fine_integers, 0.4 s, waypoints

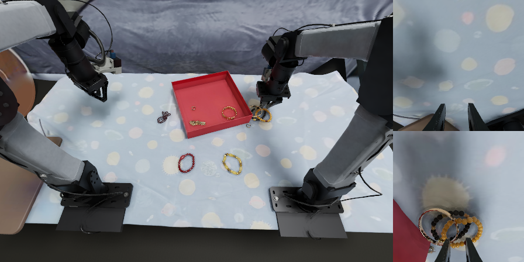R 325 -236 46, -2 -1 -100, -5 -100 1, 20. L 291 338 120, -3 0 -100, -57 -82 1, 29. Camera -80 9 548, 50 1 -87, 2 -100 0
32487,-23647,4555,31334,-709,-289,2033,29053,33792,11994,29946,-9280,-414,2941

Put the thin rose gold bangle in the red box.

31967,-23731,3310,31306,-1437,-378,1960,29055,33790,12003,29929,-9275,-397,2986
